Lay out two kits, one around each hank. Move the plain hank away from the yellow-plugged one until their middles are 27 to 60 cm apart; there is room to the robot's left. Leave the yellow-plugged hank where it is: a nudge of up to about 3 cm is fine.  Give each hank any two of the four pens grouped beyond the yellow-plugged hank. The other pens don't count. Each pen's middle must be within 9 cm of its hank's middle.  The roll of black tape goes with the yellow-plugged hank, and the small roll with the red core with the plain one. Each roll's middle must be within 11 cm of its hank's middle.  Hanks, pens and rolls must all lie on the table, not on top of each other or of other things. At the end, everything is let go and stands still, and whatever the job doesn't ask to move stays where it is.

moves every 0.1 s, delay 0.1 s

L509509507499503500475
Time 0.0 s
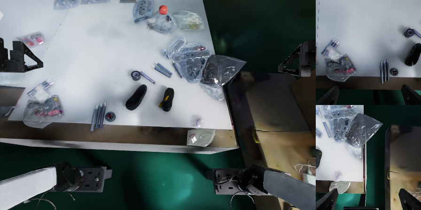C565 R591564309501589546600500497095 L412564316499588548600502498095

L518517513498506500475
L525525519497507501487
L527528522497507501500
L525527524498506501500
L524526524499506501500
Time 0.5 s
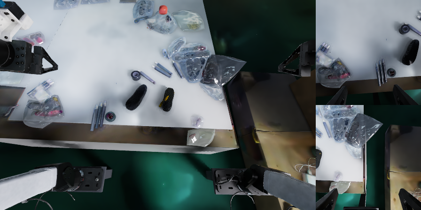C565 R591564309501589546600500497095 L421573321504590544599502487070

L524525524499506500500
L525526524499506500500
L526526524499506500500
L526527524499506501500
L526527524499507501500
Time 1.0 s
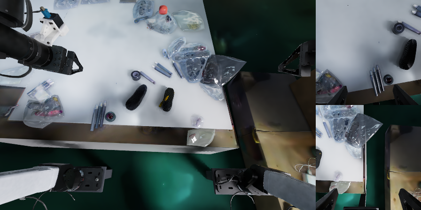C565 R591564309501589546600500497095 L432583330508591541597502476070

L526527523498507501500
L526528523498507501500
L527528522498507501500
L527527522498507501500
L527527522498508501500
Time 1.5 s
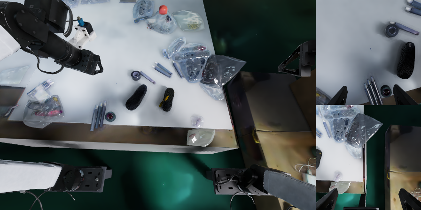C565 R591564309501589546600500497095 L443595338511593536594502465070

L527525523498508501500
L528522525500508500500
L529520526501509500500
L529520525500510500500
L529521525500510500500
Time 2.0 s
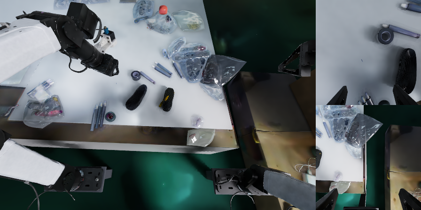C565 R591564309501589546600500497095 L454607346513594531590502456070

L530522524499510500500
L529521521499510500500
L526518518498509500500
L522515514498508499500
L515509509499506499500
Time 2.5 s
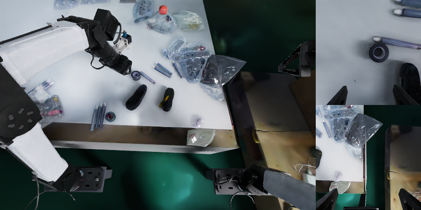C565 R591564309501589546600500497095 L463615355514595528585503448070

L513508506499505499500
L513507505499505499500
L514508506498505499500
L513509505498505499500
L511509503498504499500
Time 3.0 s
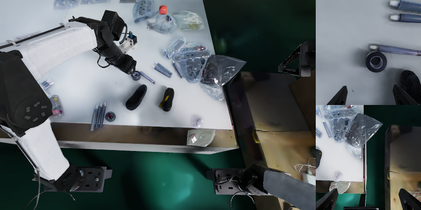C565 R591564309501589546600500497095 L467618358515595528583503444070

L510508502498504500500
L511507503498504499500
L511507504498504499500
L508506501498504499500
L506505499497503500500
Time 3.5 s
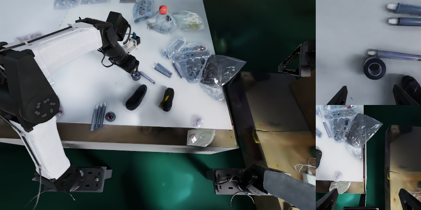C565 R591564309501589546600500497095 L469620359516595527582503442070

L505503497498503500500
L505503497498502500500
L504504496497502500500
L504504496497502500500
L503504496497502500500
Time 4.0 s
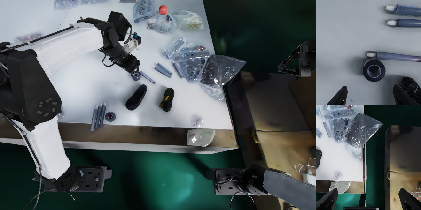C565 R591564309501589546600500497095 L470620360516595527581503441070

L502504496
L501502497
hold
hold
hold
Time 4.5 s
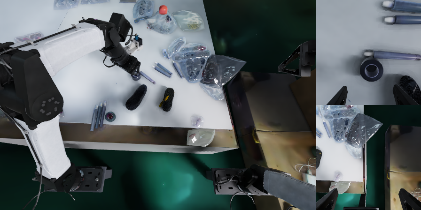C565 R591564309501589546600500497095 L470621359517595525580501440070

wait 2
L502511502
L504519503
L505525505
L503521503
L502519502
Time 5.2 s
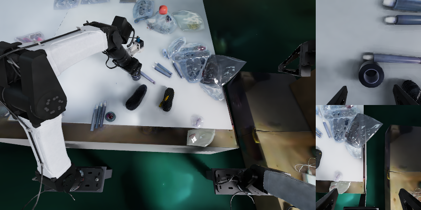C565 R591564309501589546600500497095 L471626360517596524580501440070

L502516502
L502516503
L502517502
L502517501
L501515500
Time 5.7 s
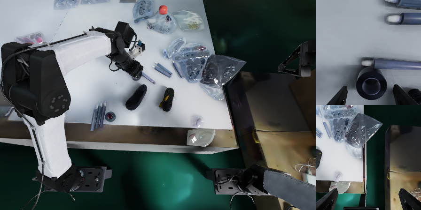C565 R591564309501589546600500497095 L472630361517596524580501439070

L501514500
L501514500
L500512500
L500509499
L499507499
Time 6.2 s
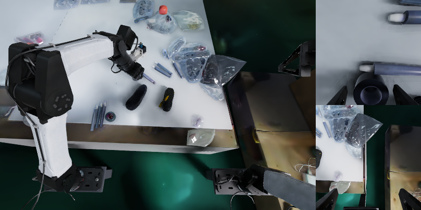C565 R591564309501589546600500497095 L473633361517595524579501439070

L499506499
L499506498
L499506498
L498505498
L499503500
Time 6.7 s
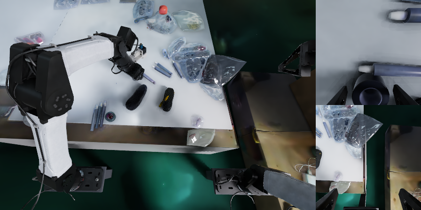C565 R591564309501589546600500497095 L473634360517596524579501439070

hold
hold
hold
hold
hold
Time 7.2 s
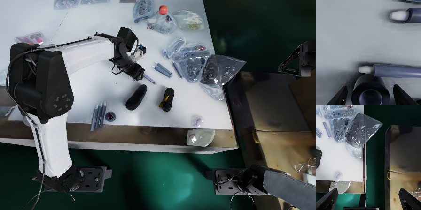C565 R591564309501589546600500497095 L473634361517595525580501440070

L499501499500500500460
L499501499500500500460
L499500500500500500460
L499500499500500500460
L499500499500500500460
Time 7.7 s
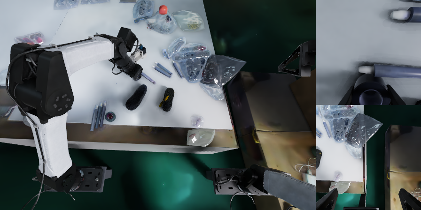C565 R591564309501589546600500497095 L473635361517595525580501440048

L499500499500500500460
L499485499
L499470500
L501456499500499500490
L503443501501497499490
L513443498502494499490
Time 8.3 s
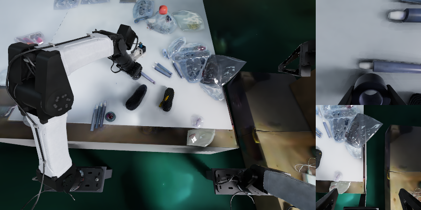C565 R591564309501589546600500497095 L473629361516596523581501441048

L522447492501491499490
L533459486501488499490
L538469484501486499490
L539479484501485499490
L537483487501483499490
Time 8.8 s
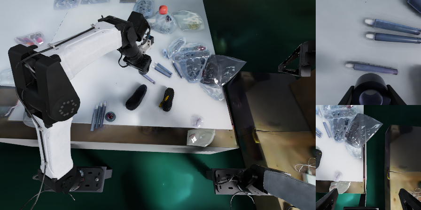C565 R591564309501589546600500497095 L487618356515596525586500449048

L536488491501482499490
L536494492500482500490
L535498490499482501490
L535498489499482501490
L531504488499482501490
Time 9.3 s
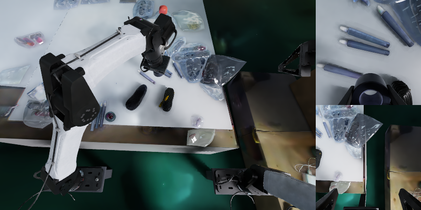C565 R591564309501589546600500497095 L506617352512595528594499465048

L528510488499482501490
L514520491499484502490
L504524496499486502490
L496522500500488501490
L496513505502491500490
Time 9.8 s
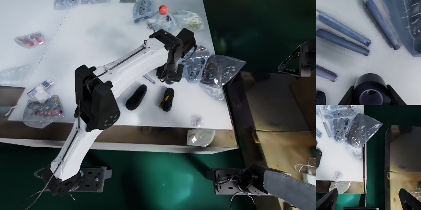C565 R591564309501589546600500497095 L515626346506596527598499479048

L497511507503494500490
L500505509504496499490
L500506508504497499490
L499505506503498500490
L499504506
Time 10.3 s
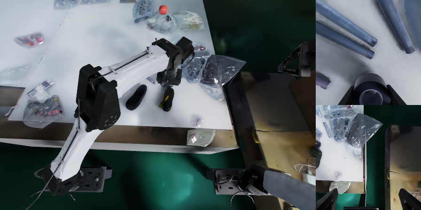C565 R591564309501589546600500497095 L514632347505596527599500484048

L500502506503499500490
L499504506
L497507504
L498503504
L498500505
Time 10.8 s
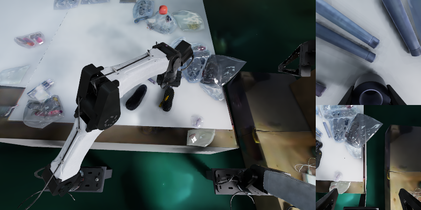C565 R591564309501589546600500497095 L514634347505596528599499484048

L498500503
L497500503
L497500502
L497500502
L497500501
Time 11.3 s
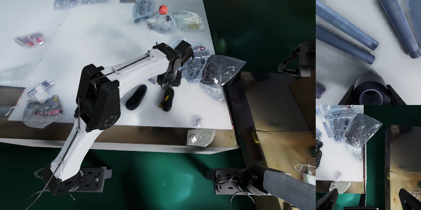C565 R591564309501589546600500497095 L515634348505595529599499484048

L497500501
L497500501
L497500500
L498500500
L498500500500500500517
L498500500500500500517
L498500500500500500516
L500495502
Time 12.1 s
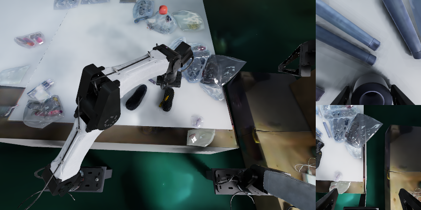C565 R591564309501589546600500497095 L514636348505595530599500484064

L499495502
L499495502
R491508509500498500460 L499495502
R482515517499497500460 L501495500
R475521525499496500460 L502495499
R475522530500497500474 L503496499
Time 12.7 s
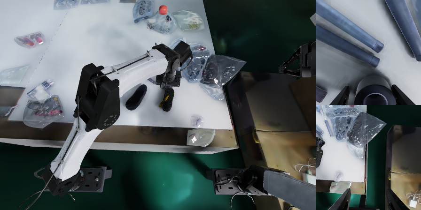C565 R585568312498590545600501502046 L514636349505595530599500485064

R477523532501498500483 L503496499
R477522532502499499500 L502496499
R476521533502499499500 L502496499
R476520533502499499500 L502496500
R476521533502499500500 L501486500
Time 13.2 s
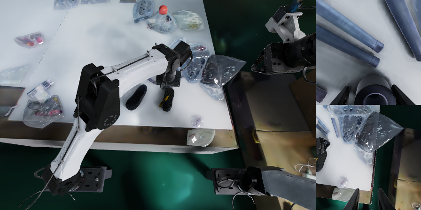C565 R574577323496590543600501509030 L514636349505595530599500485064

R476522533502499500500 L501475500
R475522532501498500500 L501465501
R474522533501498500500 L502460502
R474522532501497500500 L497463498499502499500
R474520532502497500500 L491469493496504501500
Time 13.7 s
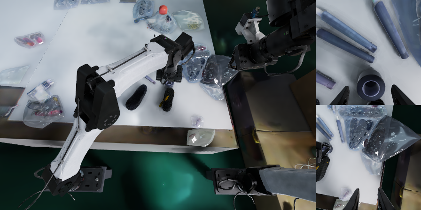C565 R564588334493591540599501515030 L515624350507595532599498485064

R474518533503497500500 L482478486494507503500
R473517534503497500500 L477482483493508503500
R472515535503497500500 L472488482492508503505
R471514535504497500500 L472493483492509502505
R471515534504497500500 L473501483493509502500
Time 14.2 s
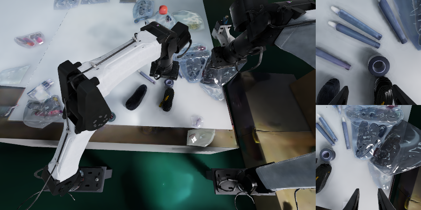C565 R553598344491592538598500521030 L506617344505597524597501478068

R472516534503497500500 L474505482493509502500
R472516534503497500500 L477504484494510500500
R472517534503497500500 L479502487495510499500
R471517533502497500500 L480501488495509499500
R470518533502496501500 L479502488495509499500
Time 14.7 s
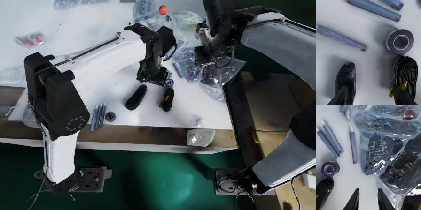C565 R543607355490592538596500527030 L494619336501599515595503468069

R470519532502496501500 L479503487494509499500
R471520530501496500500 L478504486494510500500
R479513521501497500500 L487502492496507499500
R479511519501497500500 L488502492496507499500
R482511516500497500500 L489502492496507499500
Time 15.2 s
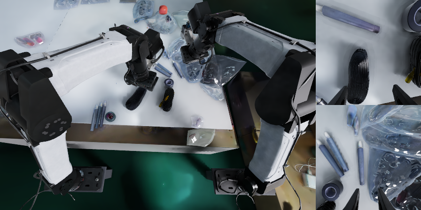C565 R534615365488592538595500531030 L485619332500600509592503460069

R481512518500497500500 L486503490495506499500
R486512510499497500500 L491502493497505499500
R488513505498497499500 L493502494497504499500
R489510505498497499500 L494502494497504499500
R488509508499497499500 L494502494497503499500
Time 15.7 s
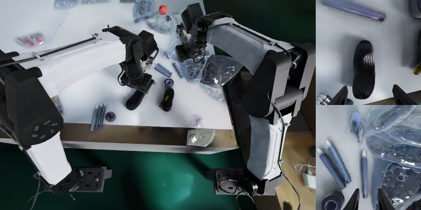C565 R529618371487591539595500532030 L481620329499600506590503456069

R488510506498497499500 L493502495497503499500
R490511503498497499500 L494502495497503499500
R491510502498498499500 L495502495497503499500
R491510502498498499500 L495502494497502499500
R490509504498498499500 L495502494497502499500
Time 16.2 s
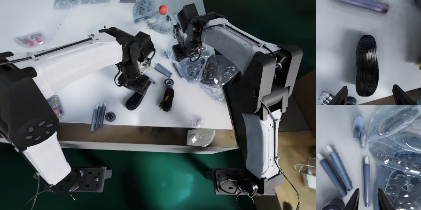C565 R527620374486591539594500534030 L478620328499600504588503453069

R492508502 L497501496497502498500
R494507499 L499501497498501498500
R496507497 L500502498
R496506498 L500502497
R496505499 L501501498
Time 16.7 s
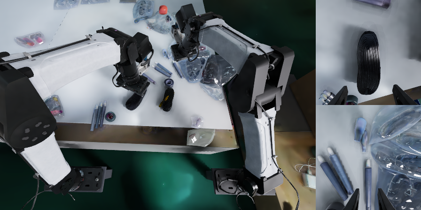C565 R526620375486591538594500534030 L477620327499600503588502452069

R496505499
R497505498
R498504498
R499502499
hold
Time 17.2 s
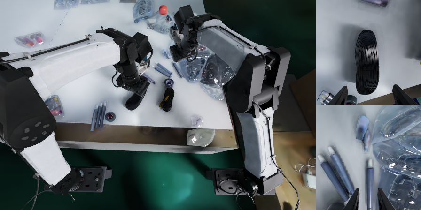C565 R525622374487592537594500535030 L477621327500600502588501452069

hold
hold
hold
R499510504 L499511500
R498519506 L498520501
R497525508 L498525501
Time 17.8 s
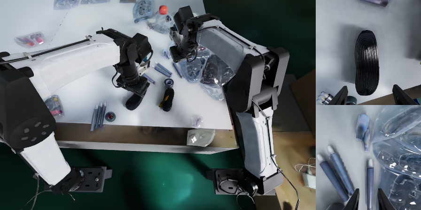C565 R525624375487592536594500535030 L477623326500600501588501452069

R498520506 L500518503
R498517505 L502516505
R499514505 L502516504
R499516505 L500518503
R499518503 L499518502
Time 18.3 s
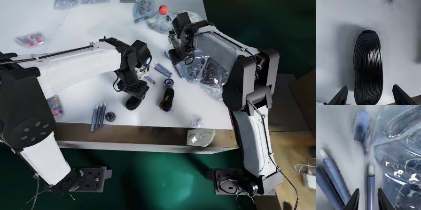C565 R524629377486592537594500535030 L476628326501600503588501452069

R500518502 L500518502
R500516502 L500518501
R500515502 L500519500
R500515501 L499520500
R500513500 L499518499497500502500
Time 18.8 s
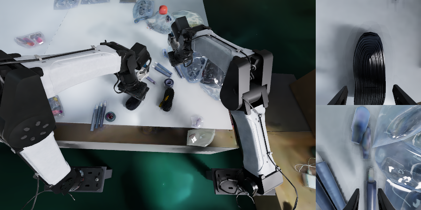C565 R523633378486592537594500535030 L476630327502600504588500452069

R501510500 L499517499497500502500
R501508499 L499515499497500502500
R501507499 L499515498497500502500
R501507499 L499515498497500502500
R501507499 L498515498496500502500
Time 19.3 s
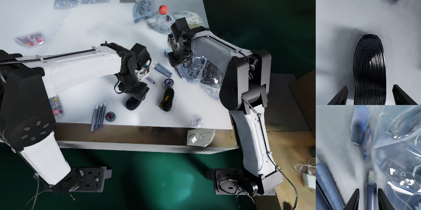C565 R523634378486592537593500535030 L477631327502600505588500452069

R501507499 L498513498497500502500
R501505499 L499507498
R501503499
hold
hold
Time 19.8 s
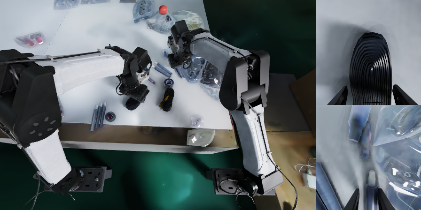C565 R523636377487592536593500535030 L476634327500600502588501452069

R500497501
R500497501
R500497501
R500497501
R500498501
R500498501
R500498501
R500498500
R500498500
R500498500
R500498500
R500498500
R500498500
R500498500
R500498500500500501495 L500499501500500500495
R500498500500500501495 L500499501500500500495
R500498500500500501494 L500499500500500500494
R499498500500500500494 L501499500500500500494
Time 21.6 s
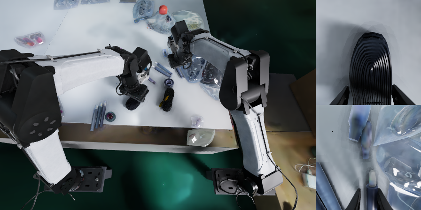C565 R523636378486592536593500536024 L476634327500600502588501452063

R499498500500500500494 L501499500500500500494
R500498500501500500494 L500499501500500500494
R500498501501500500494 L500499501500500500494
R500499501501500500494 L500499501500500500494
R500499501501500500494 L500499500500500500494
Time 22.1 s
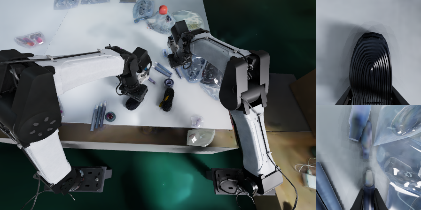C565 R523636377486592536593500536016 L476634327500600502588500452051

R500499501501500500495 L500499500500500500494
R500499501500500500495 L500499500500500500494
R500499501500500500507 L500499500500500500494
L500499501500500500494
L500499501500500500494
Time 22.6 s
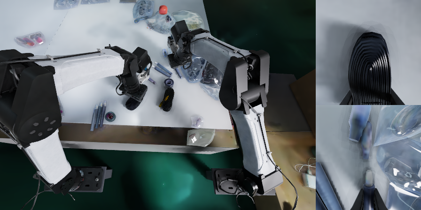C565 R523636378486592536593500536016 L476634327501600501588500452045

L500499501500500500495
L501499500500500500495
R500484500 L501486501500500500507
R500470500 L500474501
R501459498500501500500 L500463501
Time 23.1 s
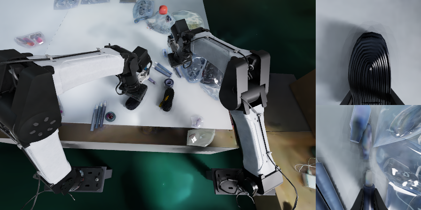C565 R523632378486592537593500536016 L477632327501600501588500452044

R502457494 L498458499
R506468479497506499500 L492458502500496500500
R509473467496509499500 L487458506500492500500
R510483455496512499500 L479469515500489500500
R507484454499513500500 L473478521499487501500
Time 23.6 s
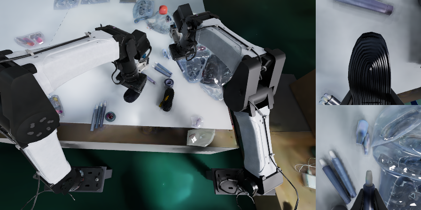C565 R525620371488593535595501530016 L476617332502600503590500456044

R505487457502514500500 L471490524498486501500
R504491462504515501500 L471501526497486502500
R506494464504516501500 L472510525496487502500
R507495464504516501500 L473512525496487502500
R508495464505516501500 L474508527497487501500
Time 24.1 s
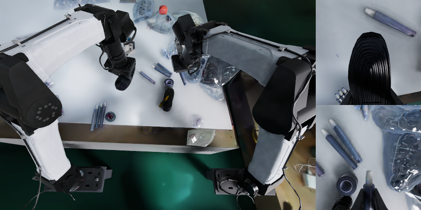C565 R527618352494594534599501516016 L465614344501600504596500472044

R508495463505516501500 L474506529498487501500
R508496462505516500500 L474508528497486501500
R508496462504517500500 L474511526496486501500
R508505464504517500500 L476521521496486501500
R510514465503517500500 L479529517496487501500
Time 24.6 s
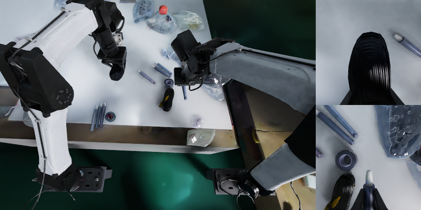C565 R529618335499593536600501501016 L455615358501600505599499489044

R509524477503516500500 L486535508496488501500
R507527489503514500500 L493535506498490501500
R505525499504512500500 L498533504499492500500
R503518502504508499500 L499525504500494500500
R503520501503505498500 L499522506501496500500
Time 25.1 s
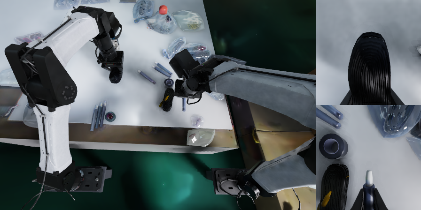C565 R530625328502593537599503487016 L452625358500600500600500499044

R503522500501503497500 L499521505
R505524498500503497500 L499523503
R505523498500502497500 L499521502
R506521497500502497500 L499519503
R505520497500502496500 L499519503
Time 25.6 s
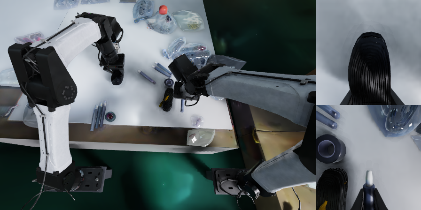C565 R530630329502592539599504485016 L452628359500600502600500500044

R505520498500502496500 L498520502
R506521497499502496500 L498521501
R506518496499502496500 L498519500
R506515496499501496500 L498516500
R506512496499501496500 L498514500
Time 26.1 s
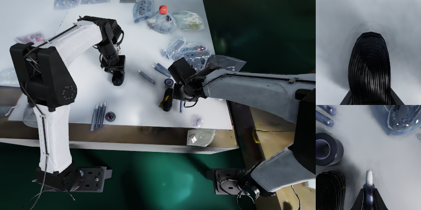C565 R530633330502592539599504485016 L452631360500600502600500500044

R506512495499501496500 L498513500
R507512495499501496500 L498513499
R507512495499501496500 L498512499
R506511495499501496500 L498509500
R504506497 L498504501
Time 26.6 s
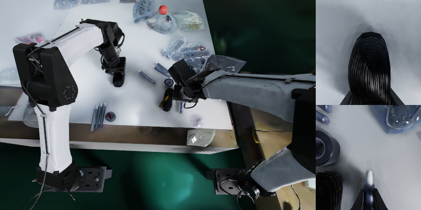C565 R531635329505592538599501485016 L452634359500600501600500501044

R501502499
hold
hold
hold
hold
